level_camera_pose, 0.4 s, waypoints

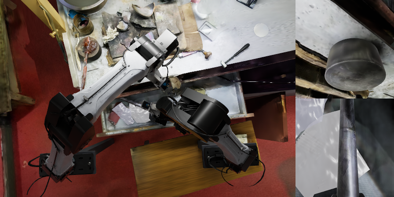R 26 908 57, -55 82 19, 35 2 93, 22. L -36 682 204, -22 95 22, -64 3 -77, 25. Camera 753, 0 99 12, 100 0 0
R507727264445582519535502593022 L491670301478595522436503423025

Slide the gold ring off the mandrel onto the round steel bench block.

R509727269448579532543491590000 L489670300473594521435499424014
